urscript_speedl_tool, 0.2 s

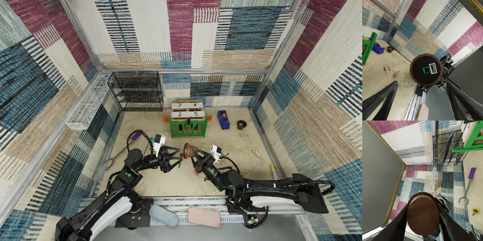R 42 580 289, -66 -29 69, -26 95 16, 53. L -27 589 281, 97 -5 22, 14 -63 -77, 93. Camera 897, -2 77 64, 100 2 0

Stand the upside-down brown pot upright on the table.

speedl(in_tool([0.001, -0.020, 0.001, -0.02, 0.01, 0.09]), a=5) # right
rq_move(223) # right
speedl(in_tool([0.003, 0.002, 0.055, -0.02, -0.01, 0.01]), a=5) # left
rq_move(0) # left
